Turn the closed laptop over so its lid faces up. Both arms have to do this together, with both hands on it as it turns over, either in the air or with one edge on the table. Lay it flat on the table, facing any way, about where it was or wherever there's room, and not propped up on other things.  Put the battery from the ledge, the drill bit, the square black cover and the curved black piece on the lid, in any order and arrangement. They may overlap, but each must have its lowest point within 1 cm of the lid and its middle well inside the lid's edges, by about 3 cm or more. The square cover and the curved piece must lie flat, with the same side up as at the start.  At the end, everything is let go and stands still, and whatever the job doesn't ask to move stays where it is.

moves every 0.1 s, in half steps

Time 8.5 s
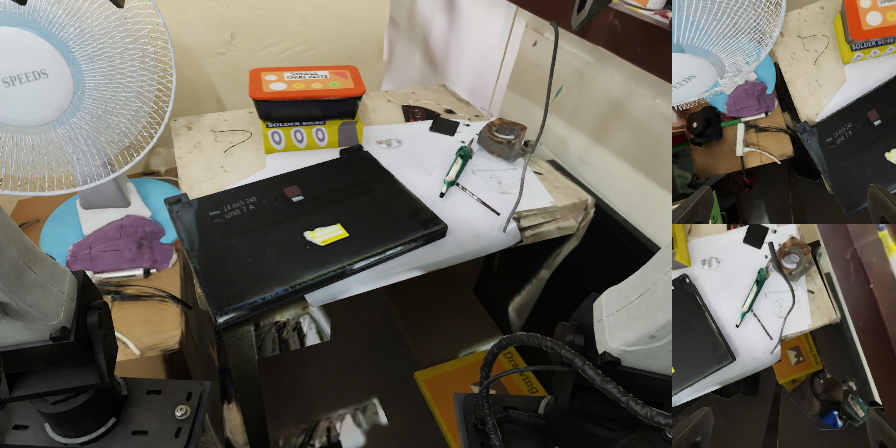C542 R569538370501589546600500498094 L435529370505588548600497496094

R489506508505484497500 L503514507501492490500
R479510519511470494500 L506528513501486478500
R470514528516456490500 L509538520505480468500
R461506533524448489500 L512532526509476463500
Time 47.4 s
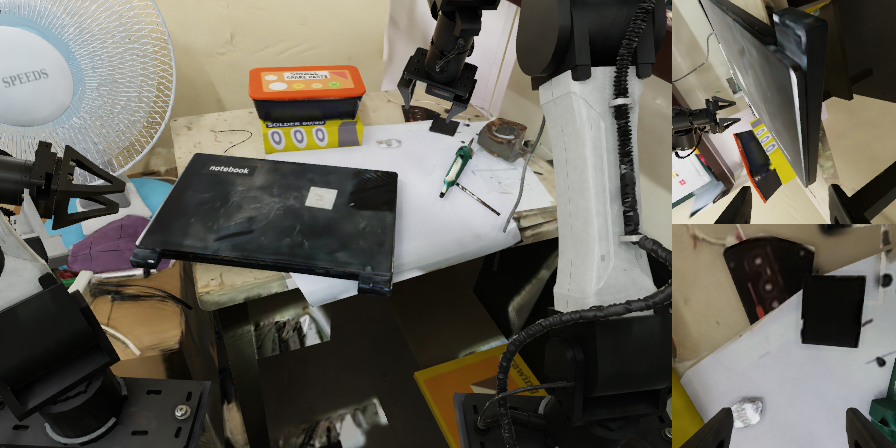C542 R541598434498593536592515465069 L427595359585545529449584518047

R573534567518502462500
R571530567517502464500
R572530565517502464500
R572532565517502464500
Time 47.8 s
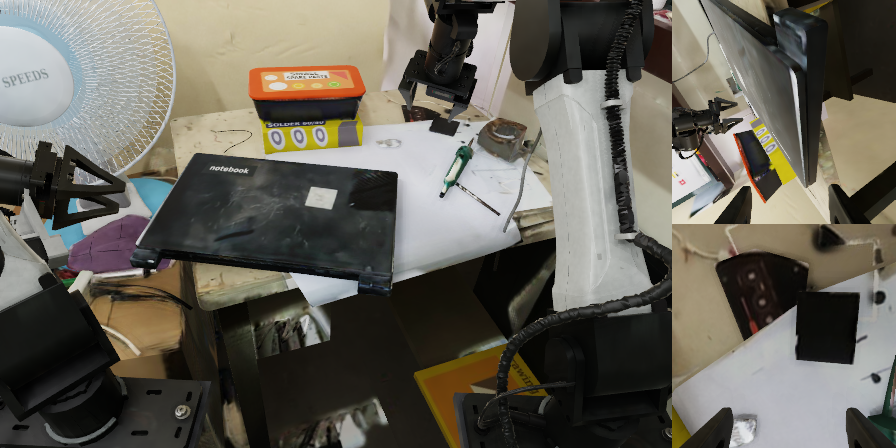C542 R543599437502593537593512465069 L427595359585545529449585518047

R572532563515502464500
R568530558515502468500
R565526554514502470500
R564524548514502470500
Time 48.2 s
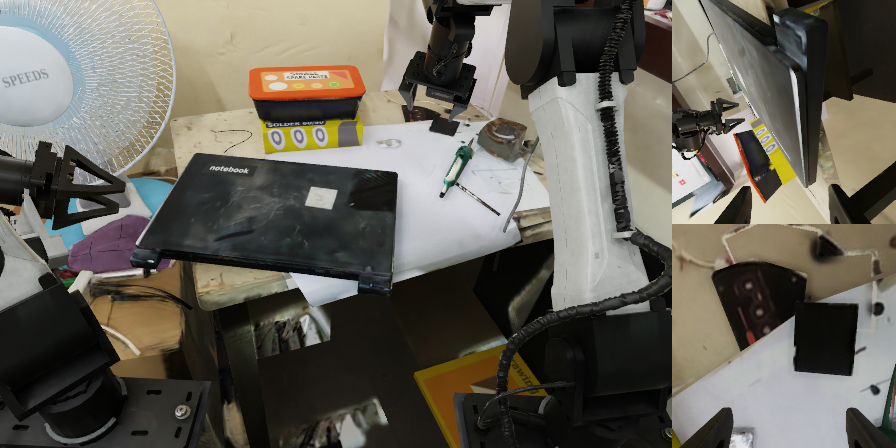C542 R544600438504593537593510465069 L427595359585545529449585518047

R564524548514502470500
R564524548514502472500
R564524548514502472500
R554520546514502474500
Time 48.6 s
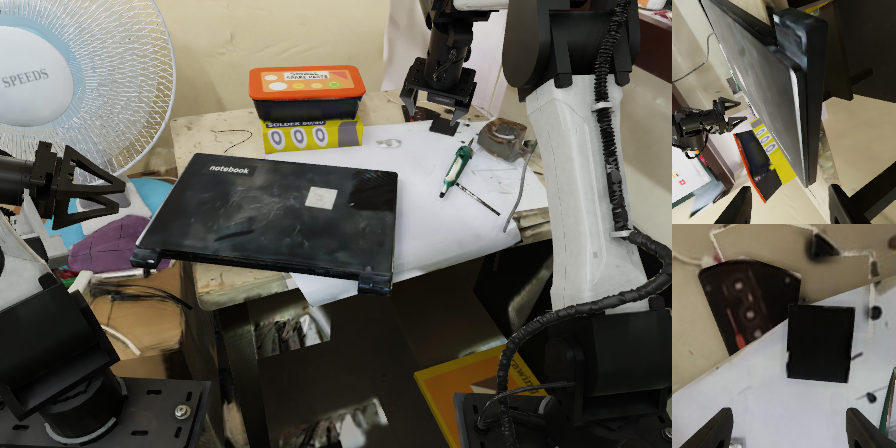C542 R546603439508593536594505466069 L427595359585545529449585517047

R548506543517504478500
R537488540519504482500
R523476536518504488500
R510480526513502494500
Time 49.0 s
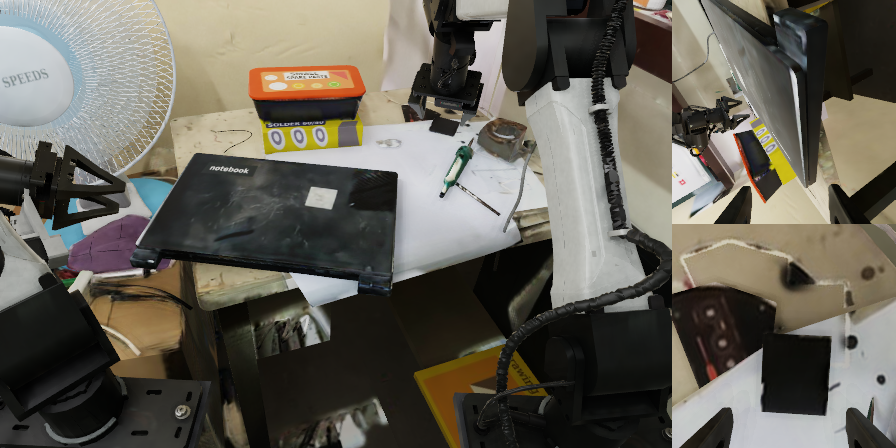C542 R551604443515590540594500466069 L427595359585545529449585517047

R502486516510502497500
R499494508
hold
R497502493
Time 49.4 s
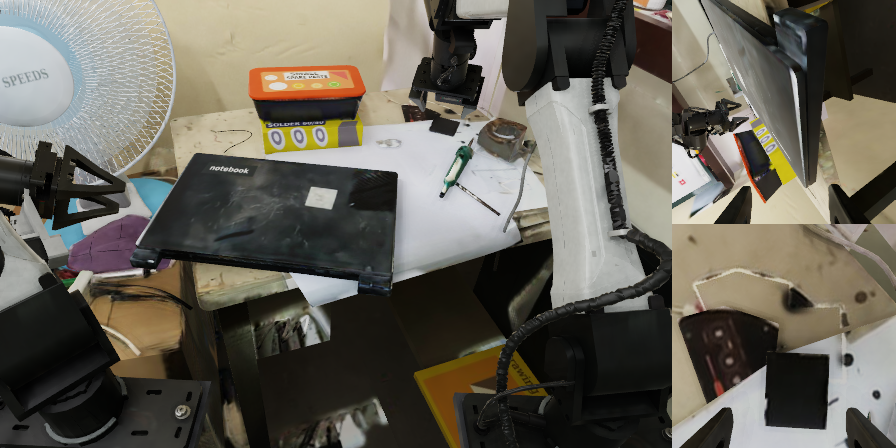C542 R552602445516588544594500465069 L427595359585545529450585518047

R497504492
R497504490
R497504492
R497500493
